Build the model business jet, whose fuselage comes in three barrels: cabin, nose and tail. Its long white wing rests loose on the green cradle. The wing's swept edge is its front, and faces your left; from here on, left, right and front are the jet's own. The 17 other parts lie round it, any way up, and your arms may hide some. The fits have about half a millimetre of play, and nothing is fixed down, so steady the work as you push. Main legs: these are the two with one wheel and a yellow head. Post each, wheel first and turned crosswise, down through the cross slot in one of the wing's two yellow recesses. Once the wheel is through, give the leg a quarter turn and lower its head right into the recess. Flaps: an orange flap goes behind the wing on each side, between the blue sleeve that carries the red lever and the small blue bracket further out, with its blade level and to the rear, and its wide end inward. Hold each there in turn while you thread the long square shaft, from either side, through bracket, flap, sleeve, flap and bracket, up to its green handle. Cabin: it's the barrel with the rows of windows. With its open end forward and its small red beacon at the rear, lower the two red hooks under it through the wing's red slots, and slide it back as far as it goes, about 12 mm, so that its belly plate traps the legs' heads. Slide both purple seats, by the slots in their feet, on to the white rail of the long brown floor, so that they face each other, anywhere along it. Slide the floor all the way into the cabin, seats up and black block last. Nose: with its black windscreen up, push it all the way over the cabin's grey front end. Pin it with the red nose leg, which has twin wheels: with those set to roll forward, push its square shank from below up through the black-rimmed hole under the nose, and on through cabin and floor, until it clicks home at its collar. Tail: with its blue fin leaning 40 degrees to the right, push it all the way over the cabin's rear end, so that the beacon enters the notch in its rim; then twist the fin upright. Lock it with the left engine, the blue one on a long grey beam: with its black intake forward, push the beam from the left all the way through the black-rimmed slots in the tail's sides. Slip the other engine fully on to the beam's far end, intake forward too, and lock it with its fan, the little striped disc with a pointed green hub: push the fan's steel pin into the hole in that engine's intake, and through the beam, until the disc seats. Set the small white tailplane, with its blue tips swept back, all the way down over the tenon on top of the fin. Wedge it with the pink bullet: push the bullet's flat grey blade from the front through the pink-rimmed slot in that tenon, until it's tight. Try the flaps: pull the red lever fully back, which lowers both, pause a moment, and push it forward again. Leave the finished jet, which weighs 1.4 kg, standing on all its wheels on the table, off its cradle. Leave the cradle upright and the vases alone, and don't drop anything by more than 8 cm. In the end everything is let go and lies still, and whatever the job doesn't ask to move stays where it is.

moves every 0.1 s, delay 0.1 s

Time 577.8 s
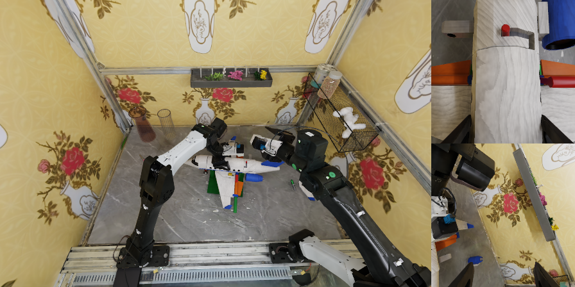C550 R546621360458531585538421548069 L518676363552585495488501401068

R510527537476516513500 L498501500
R509523524481513510500 L498501500
R510525523481513509500 L498501500
R511527525481514509500 L498501500
R511523522484513508500 L498501500
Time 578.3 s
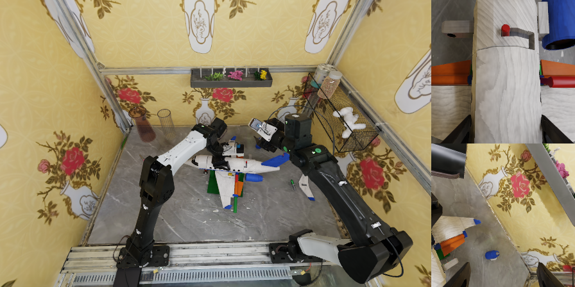C550 R547626373465544583554438556069 L518676363552585495488501401068

R512530524482514508500 L498501500
R513533524481515508500 L498501500
R513527521484513507500 L498501500
R514532523483514507500 L498501500
R515536522482515508500 L498501500
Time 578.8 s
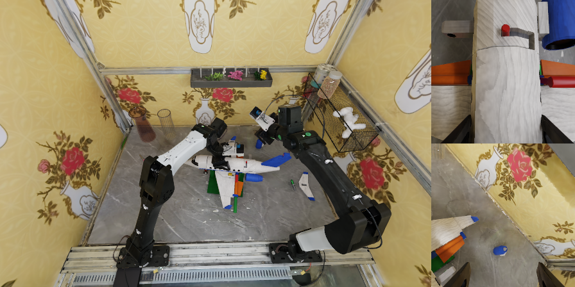C550 R550634384472555579567453557069 L518676363552585495488501401068

R514530520484514507500 L498501500
R516535521484515507500 L498501500
R517538520483516508500 L498501500
R516533517484515507500 L498501500
R517538518483516507500 L498501500
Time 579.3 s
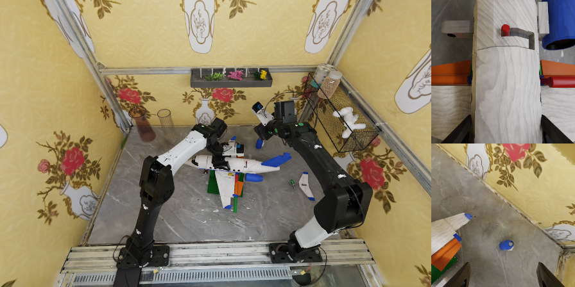C550 R554643395478564573579468552069 L518676363552585495488501401068

R518540518483516507500 L498501500
R517537515484515506500 L498501500
R519542514484516506500 L498501500
R520544513483517507500 L498501500
R518541511484516506500 L498501500
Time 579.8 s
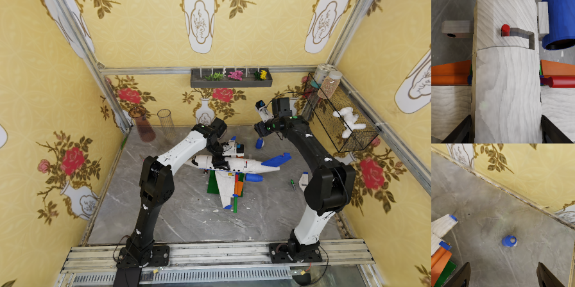C550 R559654403483572567589481542069 L518676363552585495488501401068

R520544512484516506500 L498501500
R521547510483517506500 L498501500
R520544508484516505500 L498501500
R519548506485516505500 L498501500
R518551503485515504500 L498501500
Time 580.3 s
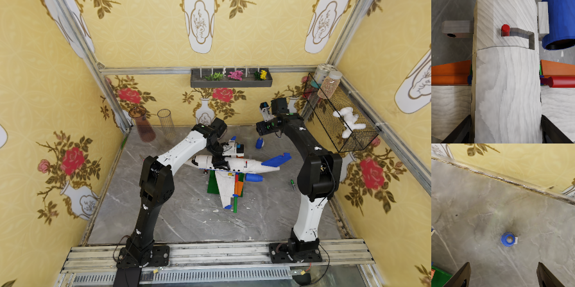C550 R565666411488580559596493528069 L518676363552585495488501401068

R516551502486514504500 L498501500
R514542501488511503500 L498501500
R510538498491508501500 L498501500
R507532497494505500500 L498501500
R505531496496504500500 L498501500
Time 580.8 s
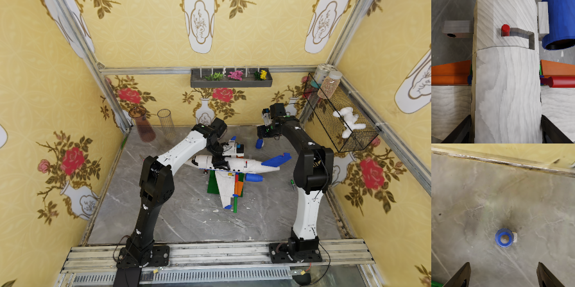C550 R568678414490584554598499519069 L518676363552585495488501401068

R505536494494504499500 L498501500
R505537492493503499500 L498501500
R505532494494503499500 L498501500
R505532493494503499500 L498501500
R505533492493503499500 L498501500
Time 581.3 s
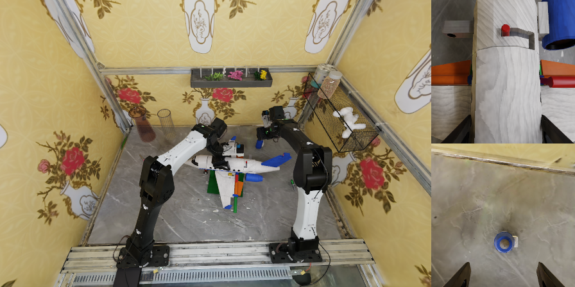C550 R568682414490583555598499519069 L518676363552585495488501401068

R505534491493503499500 L498501500
R505534491493503499500 L498501500
R505532490493503499500 L498501500
R505528491493503499500 L498501500
R505525491493503499500 L498501500
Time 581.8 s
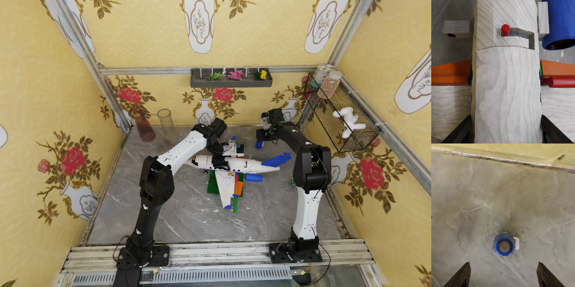C550 R568685414490583555598500518069 L518676363552585495488501401068

R505524490492503499500 L498501500
R505524490492503499500 L498501500
R505524490492503499500 L498501500
R505522490493502499500 L498501500
R504516490494502499500 L498501500
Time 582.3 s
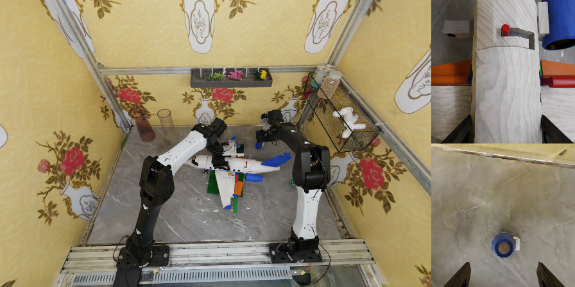C550 R569689414491585552599500517069 L518676363552585495488501401068

R503509493496501499500 L498501500
R502502497 L498501500
L498501500
L498501500
L498501500
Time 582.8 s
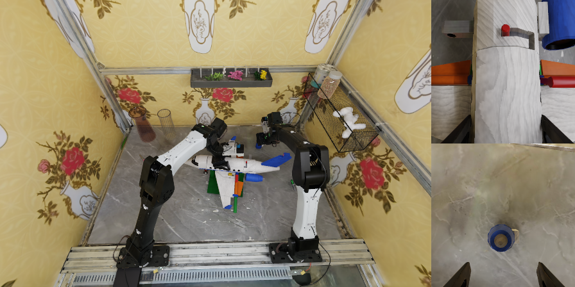C550 R570692412493587549599500516069 L518676363552585495488501401068

L498501500
R499498501 L498501500
L498501500
L498501500
L498501500
L498501500
L498501500
R497508506 L498501500
R496516511 L498501500
R495520513 L498501500
R496518516 L498501500
R497509517504500501500 L498501500
R497502519506500501500 L498501500
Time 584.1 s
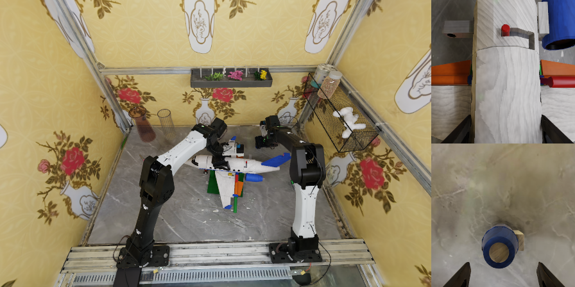C550 R570701413493589545599500516069 L518676363552585495488501401068

R496499518506500501500 L498501500
R496499516505500501500 L498501500
R497500515504500501500 L498501500
R497501514504500501500 L498501500
R497501513504500501500 L498501500
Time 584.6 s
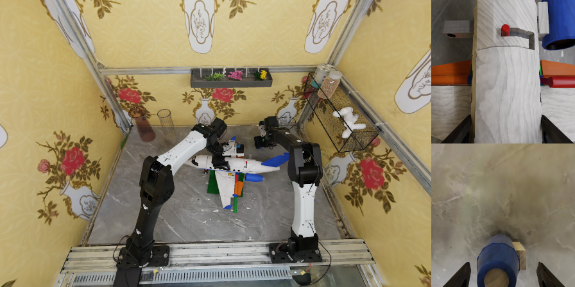C550 R570704416493588547599500516069 L518676363552585495488501401068

R496501512504500501500 L498501500
R497498511504500501500 L498501500
R497495510504500501500 L498501500
R497493509504500501500 L498501500
R497493509504500501500 L498501500
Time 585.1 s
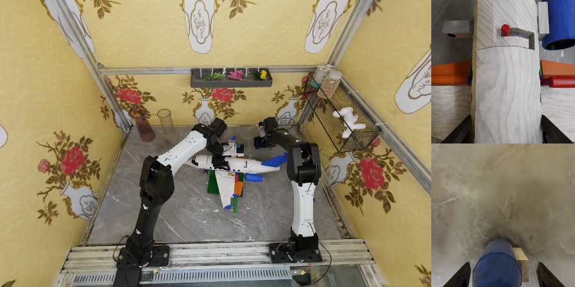C550 R570706417493588547599500516069 L518676363552585495488501401068

R497493509504500501460 L498501500
R497493509504500501460 L498501500
R497494508503500501478 L498501500
R497497505502500500487 L498501500
R498498503501500500487 L498501500
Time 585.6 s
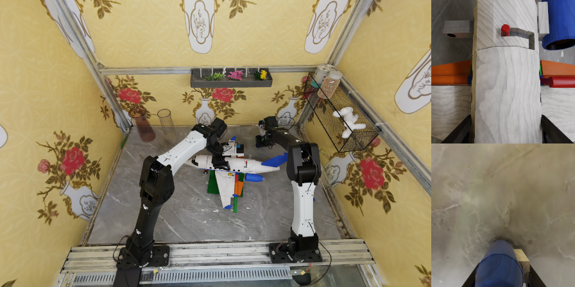C550 R569704419493587549599500515043 L518676363552585495488501401068

R498499501500500500487 L498501500
R498499500 L498501500
R498500500 L498501500
R498501499 L498501500
L498501500
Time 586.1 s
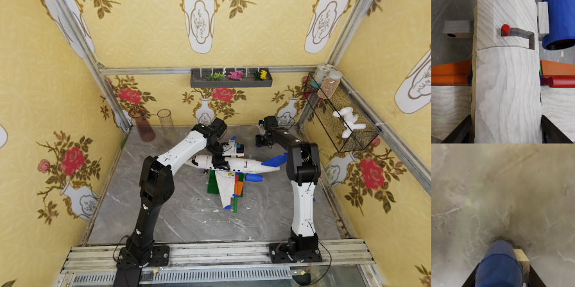C550 R569704419492586550599500515043 L518676363552585495488501401068

L498501500
L498501500
L498501500
L498501500
L498501500
L498501500
L498501500
L498501500
L498501500
L498501500
R501487500 L498501500500500501525
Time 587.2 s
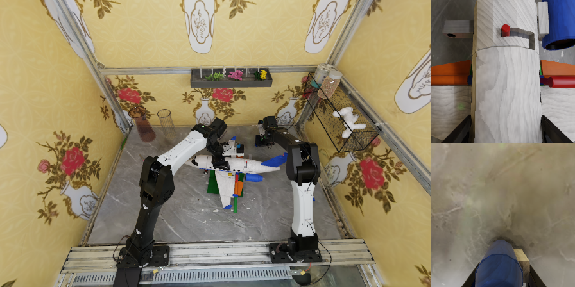C550 R569704419492587549599500516043 L518676363552585495488501401068

R501474499 L498501500500500501525
R499470496498504506490 L498500500500500500519
R497471491496509512490 L499489501
R494477486493512518490 L501482501503501497500
R492479483492514522490 L501483501503501497500
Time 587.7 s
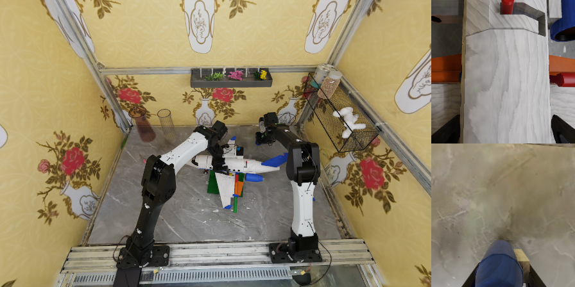C550 R568700418490588546599506509043 L518681363549587493488498401092

R490477484492514524490 L496475502504500496500
R490475484493515524490 L491468503505498496500
R490472486493516524490 L487461503506497495500
R489470486493516524490 L484460503506496495500
R488467485492516524490 L485461499507496496500
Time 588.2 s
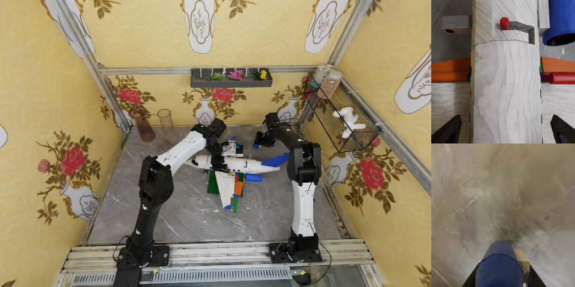C550 R564700413476590536595530487043 L516673363553585498489504401092

R489465486492516524490 L488465495507496498500
R490463486492516524490 L497469490509497499500
R490463486492516523490 L502470489511497500500
R489464485491516523490 L506471489512496501500
R489465485490516523490 L509471489513496501500
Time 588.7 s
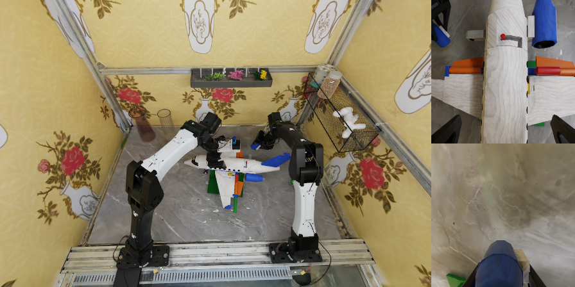C550 R560697408462588529580547463043 L514662360553584508490515402092

R489466484489516522490 L509474491514495501469
R490467484488516522490 L507477493514494501469
R490466484487515522490 L507479494515493501483
R490466483487515522490 L507478495515493501500
R490465484487515522490 L510478491519492501500
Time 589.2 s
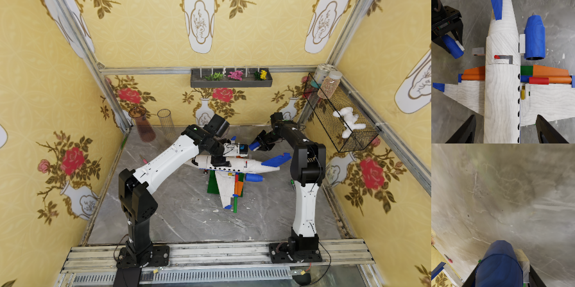C550 R557693404448583522559553439043 L518655354550584522490530405062

R490465484486515521490 L514478488523492501500
R491466483485515521490 L516484485527491501500
R491467482484514521490 L518486487529491500500
R491467482484514521490 L514492495527490499500
R492466482484514521490 L511493503523489497500
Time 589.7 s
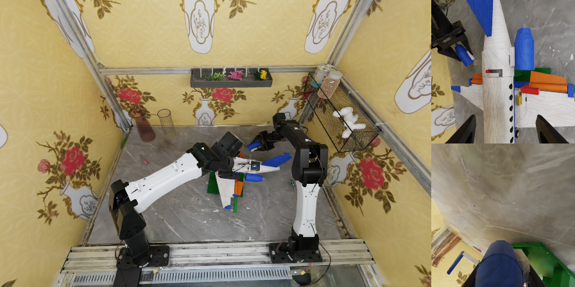C550 R554689400436575517535548420043 L525655343544579543487553417062

R492467482483514521490 L509494506521490496500
R492468480482513521490 L509493505519490495500
R492471479480513520490 L509495502519491494500
R492472478479513520490 L511497498518492494500
R493472479479512520490 L511500497518493494500
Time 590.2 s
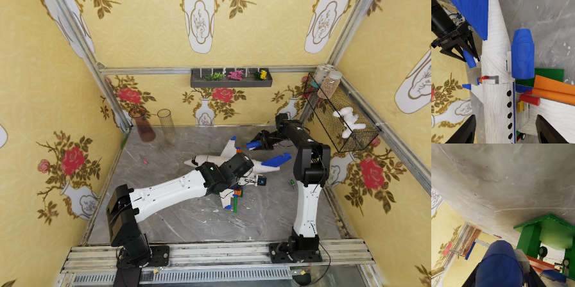C550 R551685397426566514512533406043 L529661340539570560487568428062

R494471479479512521490 L511500499518493493500
R494471480480511520490 L511501499518493493500
R495472480481510519490 L510500500517493493500
R495473482484508516490 L510497502515494493500
R495474480488506513490 L508497504512494494500
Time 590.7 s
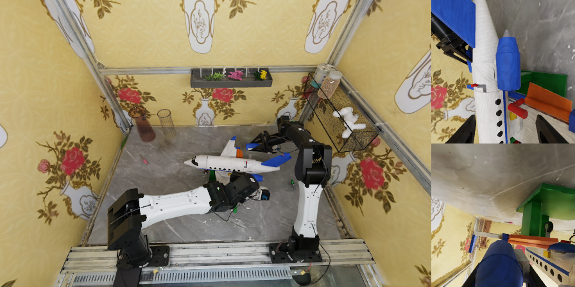C550 R549682394417555510495511401043 L532667335537560571488579440062

R496476479492504510490 L507499505510494495500
R497478478495503509490 L506503504509495496500
R497478481498502508490 L505507502507496498500
R498479483499502507490 L504509502506496498500
R498480484500501506490 L504507502506496498500
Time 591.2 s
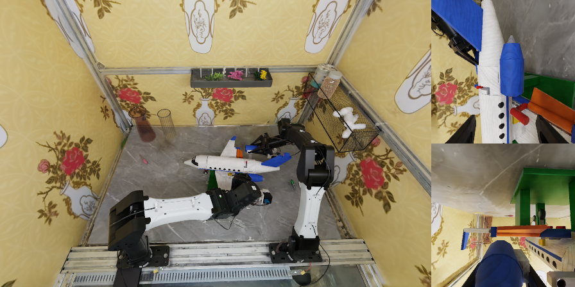C550 R548680389415552509491502400043 L533668335537553576491584446062

R497481484500501506490 L504507502506496498500
R497481486500501506490 L504506502505496498500
R498482488500500506490 L503504503504497498500
R499482491501500506490 L502502503503497498500
R499482491501500505490 L501502504503497498500
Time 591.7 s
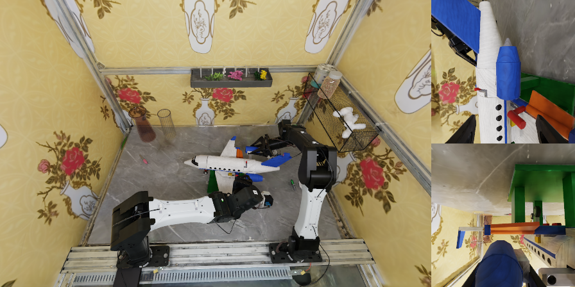C550 R548680387415551509490501401043 L534669334537550578492586449062

R498483491501500505490 L501502503502497499500
R499483491501500505490 L501502503502497499500
R499485493501500504490 L501503502
R500489495500500503490 L501502501
R501496497 L500500501
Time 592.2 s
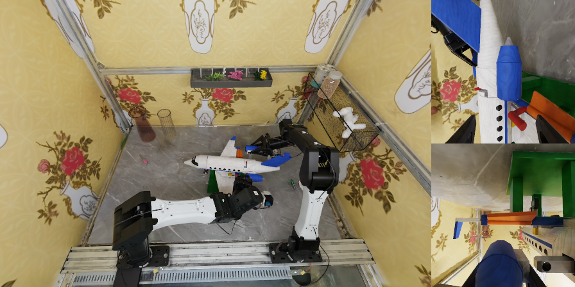C550 R548675385413548510490503401043 L535669335535549580493587450062

R501501497
R500503498
R500503499
R500503499
R500503500
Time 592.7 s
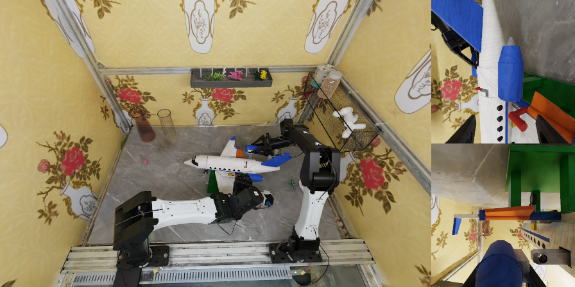C550 R548675385412547510489501401043 L535669335535548580494587451062

R500503500
R500503500
R500503500
R500502501
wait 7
R500502500 L502505507
R500503499 L504510513
R500503498 L508514517
R500504497501499500490 L510516520
R500504497 L509509515
